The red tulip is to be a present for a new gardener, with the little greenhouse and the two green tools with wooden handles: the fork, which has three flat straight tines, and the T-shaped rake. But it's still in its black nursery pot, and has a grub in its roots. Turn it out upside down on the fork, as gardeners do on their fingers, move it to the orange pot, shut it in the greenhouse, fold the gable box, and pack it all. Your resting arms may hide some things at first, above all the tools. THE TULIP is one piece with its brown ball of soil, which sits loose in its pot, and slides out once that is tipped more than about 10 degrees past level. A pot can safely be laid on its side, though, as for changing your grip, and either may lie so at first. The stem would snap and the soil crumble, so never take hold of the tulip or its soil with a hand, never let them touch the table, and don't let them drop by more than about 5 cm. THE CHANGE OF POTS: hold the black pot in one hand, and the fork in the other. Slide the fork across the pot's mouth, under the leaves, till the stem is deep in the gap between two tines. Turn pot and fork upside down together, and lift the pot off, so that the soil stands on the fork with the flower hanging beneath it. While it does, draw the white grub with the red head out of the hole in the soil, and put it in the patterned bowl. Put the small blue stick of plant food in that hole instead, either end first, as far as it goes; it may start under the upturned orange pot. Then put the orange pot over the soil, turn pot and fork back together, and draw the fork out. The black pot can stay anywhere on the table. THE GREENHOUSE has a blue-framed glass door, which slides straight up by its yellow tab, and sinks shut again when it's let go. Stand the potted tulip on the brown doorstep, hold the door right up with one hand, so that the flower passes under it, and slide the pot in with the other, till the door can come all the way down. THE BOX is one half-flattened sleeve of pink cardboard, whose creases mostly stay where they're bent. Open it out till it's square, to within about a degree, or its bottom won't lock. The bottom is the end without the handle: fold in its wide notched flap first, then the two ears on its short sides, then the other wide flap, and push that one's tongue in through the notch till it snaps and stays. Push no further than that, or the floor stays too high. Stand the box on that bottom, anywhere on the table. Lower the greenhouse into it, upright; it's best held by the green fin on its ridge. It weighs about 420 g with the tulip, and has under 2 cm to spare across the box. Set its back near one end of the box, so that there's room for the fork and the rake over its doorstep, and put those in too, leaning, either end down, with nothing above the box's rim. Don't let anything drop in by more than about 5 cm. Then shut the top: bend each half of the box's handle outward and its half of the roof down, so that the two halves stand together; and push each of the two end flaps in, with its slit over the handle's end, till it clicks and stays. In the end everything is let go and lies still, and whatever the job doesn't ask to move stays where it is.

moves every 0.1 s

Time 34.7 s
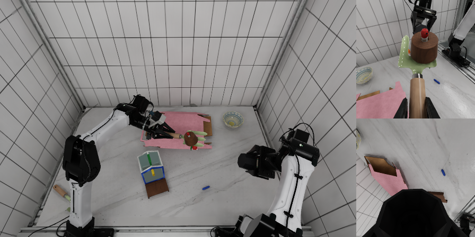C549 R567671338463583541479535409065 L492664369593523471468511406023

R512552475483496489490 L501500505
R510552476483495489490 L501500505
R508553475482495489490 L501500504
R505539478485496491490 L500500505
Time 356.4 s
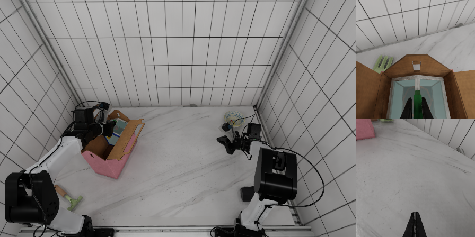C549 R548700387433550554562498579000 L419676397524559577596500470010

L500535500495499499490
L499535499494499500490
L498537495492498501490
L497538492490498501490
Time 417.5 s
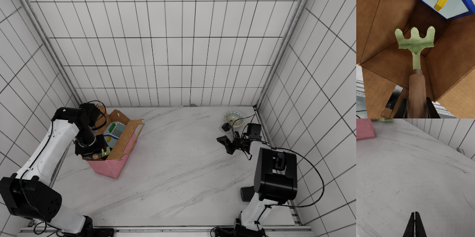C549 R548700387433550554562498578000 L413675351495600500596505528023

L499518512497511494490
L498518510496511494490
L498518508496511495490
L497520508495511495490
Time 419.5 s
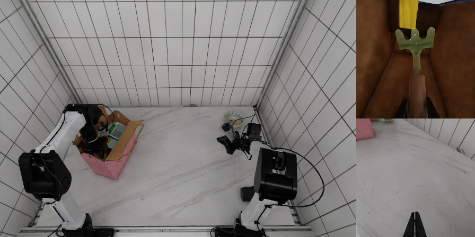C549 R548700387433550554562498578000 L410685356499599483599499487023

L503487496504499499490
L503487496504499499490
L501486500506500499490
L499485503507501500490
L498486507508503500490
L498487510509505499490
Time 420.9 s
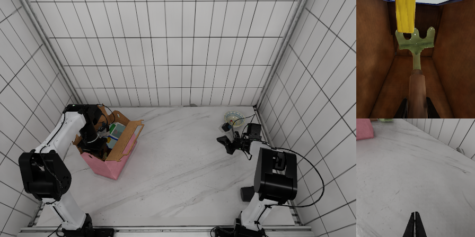C549 R548700387433550554562498578000 L408686357497599485598500479023

L499507504
L500506503
L501502502501500498490
L503499501
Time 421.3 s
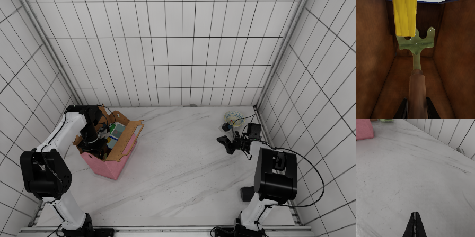C549 R548700387433550554562498578000 L408688357497599483598500479023

L503498501
L503497501
L503497501
L503497501
L503497501
L503497501
L503497501
L502497501
L502497501
L502497501
L502497501
L502497501
L502497501
L502497501
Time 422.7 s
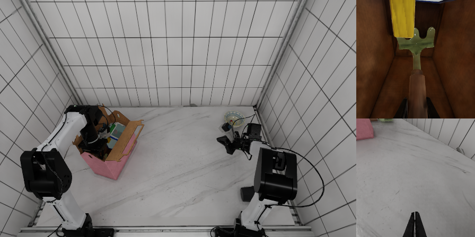C549 R548700387433550554562498578000 L408688357497598483598499479023

L501497501
L500497501
L500498501
L500499501
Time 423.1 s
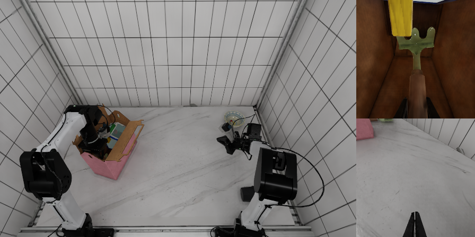C549 R548700387433550554562498578000 L409688357498599483598498479023

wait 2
L500498501
L500498501
L500496499501500500504
L500495498
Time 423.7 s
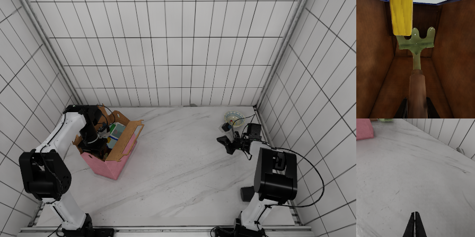C549 R548700387433550554562498578000 L409687357498599484598499479023

L501493498502499500514
L501491498503499500505
L502488500507497499506
L503487502511495499500
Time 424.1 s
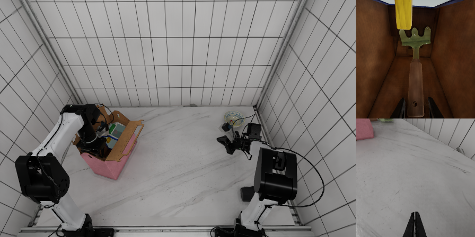C549 R548700387433550554562498578000 L409684356499599490598499479030

L504485506517492498500
L505484510521491497500
L507480514524491497500
L508476516525492496500
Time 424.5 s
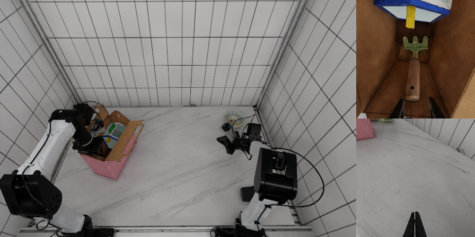C549 R548700387433550554562498578000 L410677356502600510599500486031

L510470517527495496500
L510466517527497496500
L512461516528499496500
L513459516528500496500
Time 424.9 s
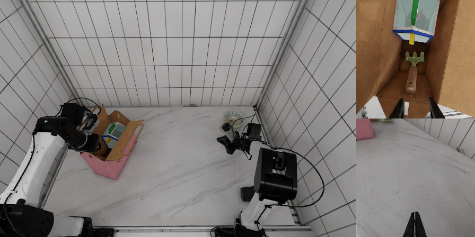C549 R548700387433550554562498578000 L412665357505593536599500488031

L508454517528500497500
L504449518528499498500
L493442521528497500511
L486433523528496501511
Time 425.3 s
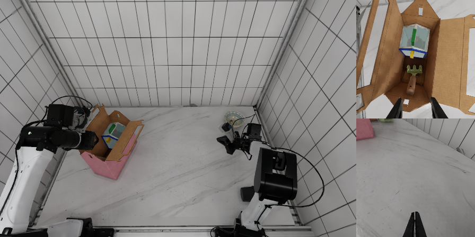C549 R548700387433550554562498578000 L412652358506582557599500489039

L476439529524495503509
L469451533519494505500
L471468533513495505500
L470482536508495505500
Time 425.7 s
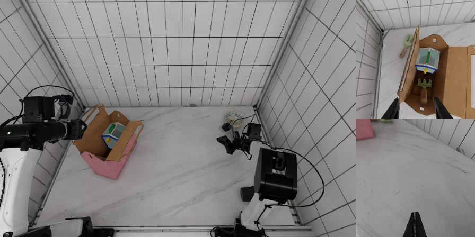C549 R548700387433550554562498578000 L403639363499572570600505497045

L467488539506495506500
L463488540505495506500
L471487534506497506500
L470488532506497506500
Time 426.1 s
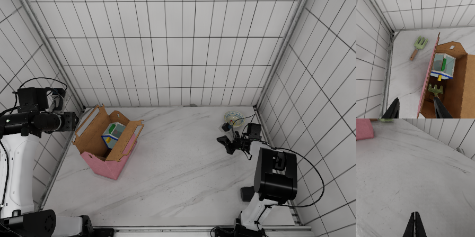C549 R548700387433550554562498578000 L393638371491572568600509503045

L467489531506497506500
L459489534506495507500
L467491531505497506500
L468496532505498505500
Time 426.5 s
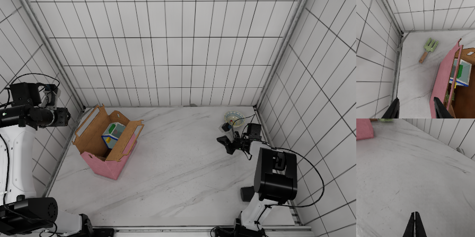C549 R548700387433550554562498578000 L383638376485572568599513508045

L466497534505498505500
L463498536506498505500
L470505543507501504500
L479511548508505502500
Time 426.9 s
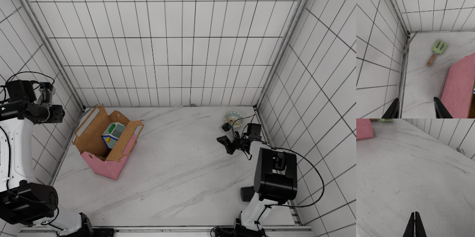C549 R548700387433550554562498578000 L374641383482572567598515511045

L485513550509507501500
L489520551509508499500
L492527550509509498500
L495529551510510498500
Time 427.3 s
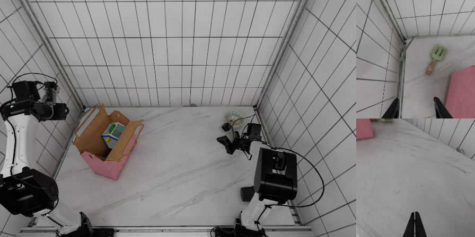C549 R548700387433550554562498578000 L372649393489570570599512504045

L496520542509508499500
L497519542510509499500
L498521542511509499500
L498530544511511498500
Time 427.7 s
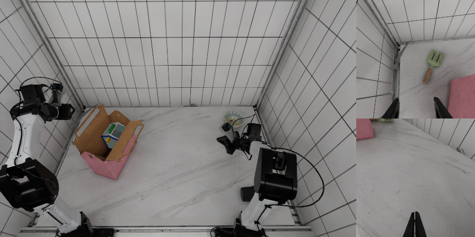C549 R548700387433550554562498578000 L372657402497567574600508497045

L497527538509509498500
L498528537509509498500
L500527536511510498500
L502532537512511498500
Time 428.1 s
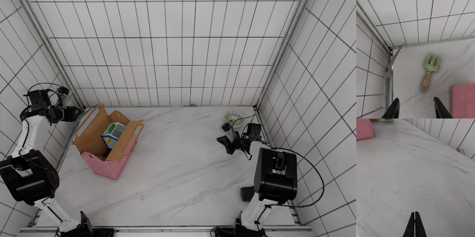C549 R548700387433550554562498578000 L373667409506564577599504489045

L501528532510509498500
L501530530510510498500
L503530529512511498500
L504536529512512498500
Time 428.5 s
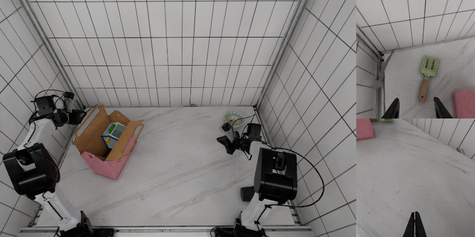C549 R548700387433550554562498578000 L374677414515559579598501480045

L503532524510510499500
L505533521511511499500
L507532519512512498500
L509538518513513498500
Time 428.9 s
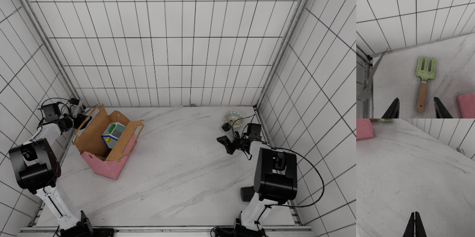C549 R548700387433550554562498578000 L377688418525554580596499471045

L507533516511511498500
L508531511511510498500
L508524510512510499500
L508522508512510499500
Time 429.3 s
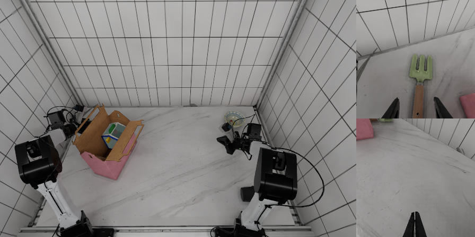C549 R548700387433550554562498578000 L379698419533549580593497463045

L507524507510509499500
L506522506509508499500
L505517506508506500500
L504514505507505500500
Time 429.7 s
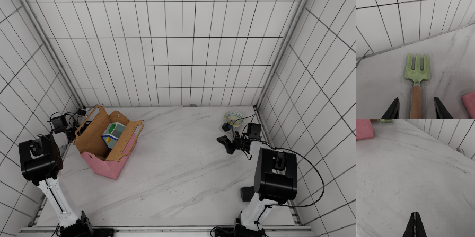C549 R548700387433550554562498578000 L381703419539544581591498458045

L504514504506505500500
L504515503505505500500
L504518502505505499500
L504519501504504499500
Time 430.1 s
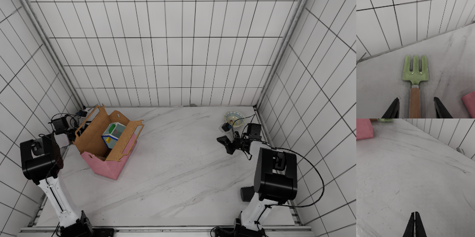C549 R548700387433550554562498578000 L382705419542542581589499455045

L503518501504504499500
L502514501503503500500
L501511502503502500500
L501510502503502500500
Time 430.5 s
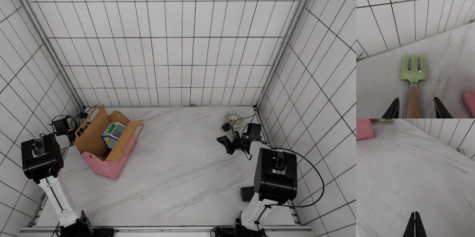C549 R548700387433550554562498578000 L383706419543541580588499453045

L501510502503502500500
L500510502
L500511502
L500511502
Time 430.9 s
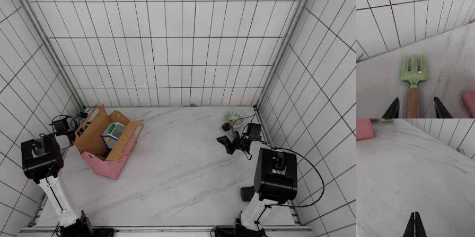C549 R548700387433550554562498578000 L383706419543540581588499453045

L500511502
L501511502
L500512502
L500512502
L501512502
L501512502
L498516501501501501500
L494523500499502502500
L492527500498502502500
L493524500
L496516503
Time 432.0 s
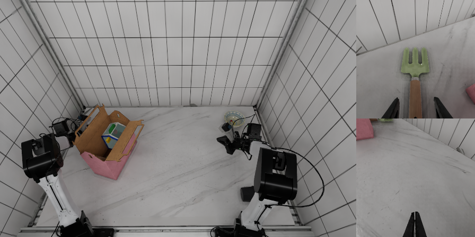C549 R548700387433550554562498578000 L381711418543543579588499453045

L499508505
L499505506
L499506505
L500506505
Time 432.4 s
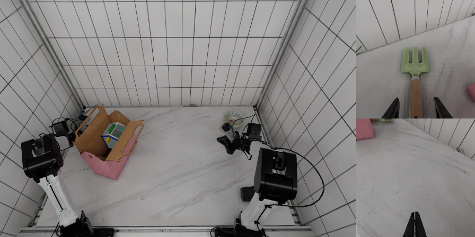C549 R548700387433550554562498578000 L381711418543543579588500452045

L500506505
L500506505
L499506505
L499506505
L500505505
L500504504
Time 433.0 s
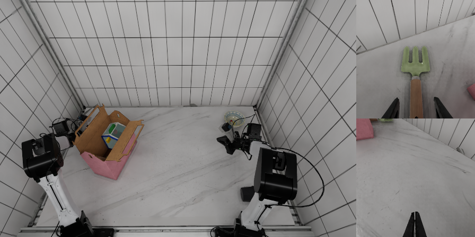C549 R548700387433550554562498578000 L381711418543543579588500452045

L500504504
L500504504
L500504504
L500504504
L500503504
L500500503
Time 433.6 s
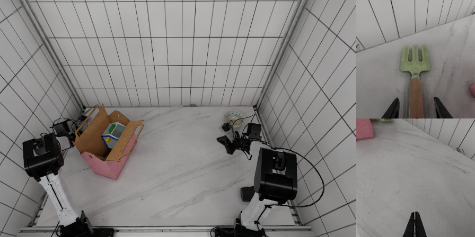C549 R548700387433550554562498578000 L381713418544543579587499452045

L500497503
L500496503
L500496502
L500497502
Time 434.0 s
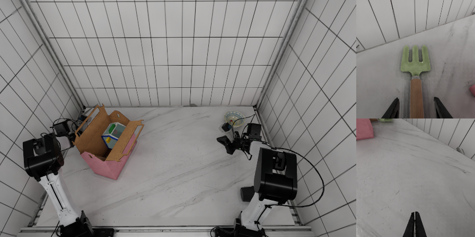C549 R548700387433550554562498578000 L381713419544543579587499451045

L500497502
L500498502
L500498501
L500498501
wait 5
L501501504502499502500
L503503507502499503500
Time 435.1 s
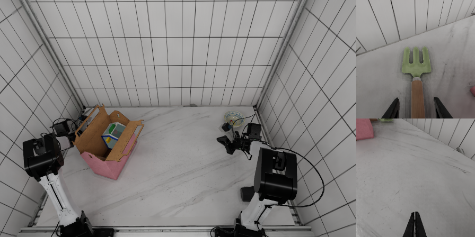C549 R548700387433550554562498578000 L380712419544541580587501451045

L504511509
L504518508
L504517507
L503515506
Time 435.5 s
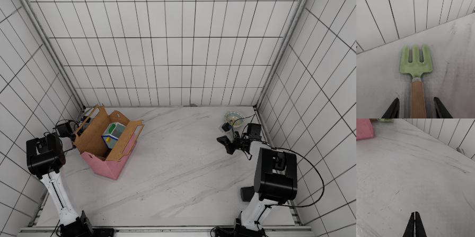C549 R548700387433550554562498578000 L382716421544541580587502451045

L501511507
L500511507
L500510506
L500510504
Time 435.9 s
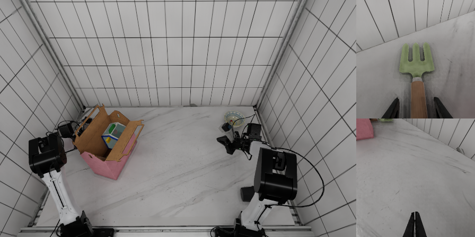C549 R548700387433550554562498578000 L382719422544541580587503451045

L500509504
L498508501498498499500
L497508498497498498500
L498507498497498498500
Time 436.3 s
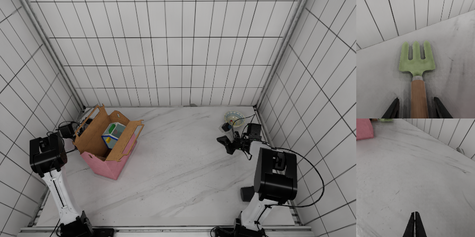C549 R548700387433550554562498578000 L382720422544541580587503451045

L499505499498499498500
L501505499498499498500
L501505499498499498500
L501504499
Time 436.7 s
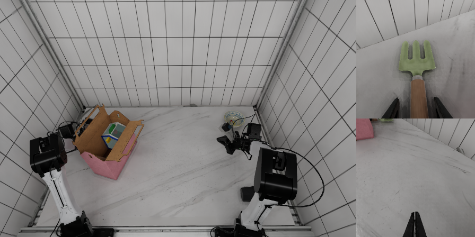C549 R548700387433550554562498578000 L382721422544541580587503451045

L501503499
L501503499
L501503499
L501503499
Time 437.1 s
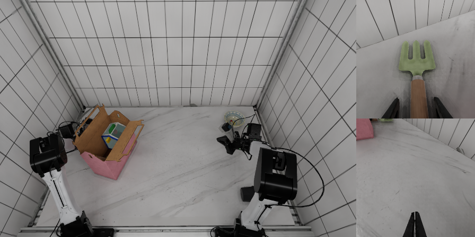C549 R548700387433550554562498578000 L382721422544541580587502451045

L501504499
L501503499
L500503499
hold
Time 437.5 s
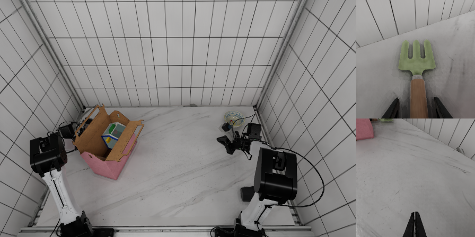C549 R548700387433550554562498578000 L382721422544541580587501451045

hold
L500502499
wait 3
L501501499499500500460
L500501499499500500460
L500501499499500500475
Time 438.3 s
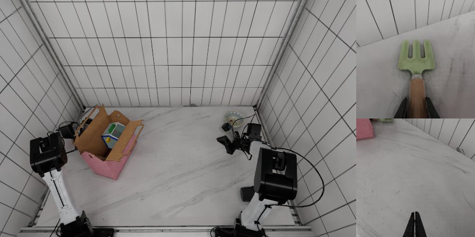C549 R548700387433550554562498578000 L382721422544541580587501451022

L500501500499500500478
L500501499499500500478
L500501499499500500478
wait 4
L500495499
L500490499
L499476500500499501490
L497461500
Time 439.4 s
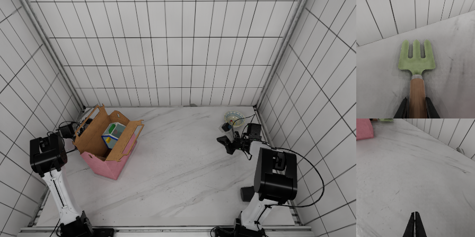C549 R548700387433550554562498578000 L382721422544542579587499451022

L490442501502496503490
L482424506506494507490
L481431508508495507490
L475426508509493509490
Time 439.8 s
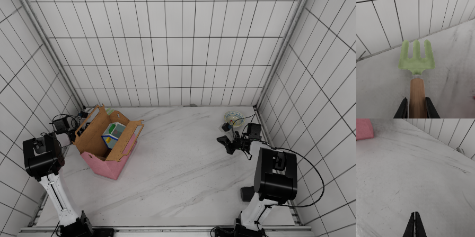C549 R548700387433550554562498578000 L379707423541542581589502454022

L473428504508491509490
L471422499508489510490
L477432499508491509490
L476425498509491510490
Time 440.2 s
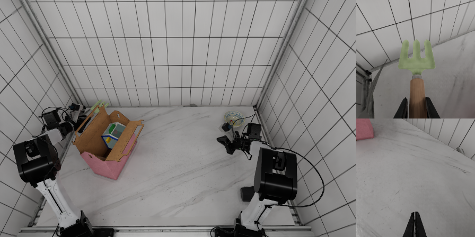C549 R548700387433550554562498578000 L373692423532541585592509461022

L477423494509490511490
L475417490509489511490
L480430491509491510490
L480424488510491511490
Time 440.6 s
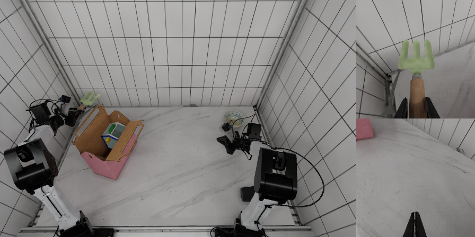C549 R548700387433550554562498578000 L367675421523538589594517469022

L481424484509490511490
L481418478509488511490
L485429482509491510490
L486424479510490511490
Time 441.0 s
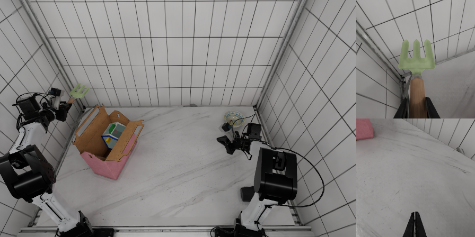C549 R548700387433550554562498578000 L363659416513535593594524477022

L487424475509490511490
L486420468509488511490
L489431473508490510490
L492427469510490511490
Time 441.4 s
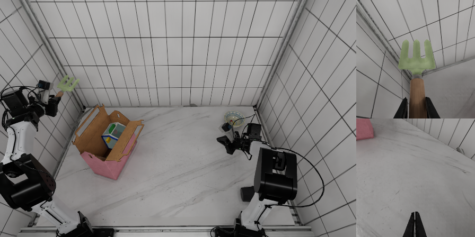C549 R548700387433550554562498578000 L360643410503531595594531487022

L494428465509489511490
L494426457509487511490
L495436465508490510490
L497431461510489511490
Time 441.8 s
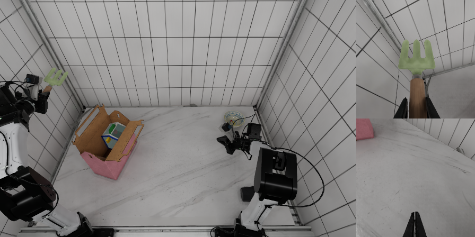C549 R548700387433550554562498578000 L358628401494526596593537496022

L499433457509489511490
L500431449509487510490
L501441458508489509490
L504439455509489510490
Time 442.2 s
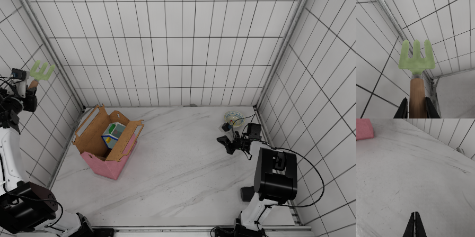C549 R548700387433550554562498578000 L358613390484521597590543506022

L506441451509489510490
L508442443508487509490
L512437437510486510490
L512449451509489509490
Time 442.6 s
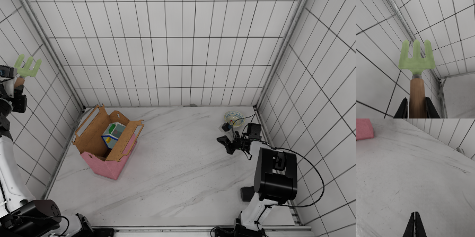C549 R548700387433550554562498578000 L361600377474514596587547516022

L512463465507493505490
L509479478504495502490
L507488485502496500490
L509488485503496499490
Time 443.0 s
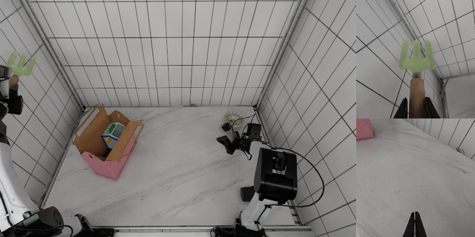C549 R548700387433550554562498578000 L363597372472513595586547519022

L510483484504496500490
L512479483505497501490
L513477482506497501490
L513476482507497501490
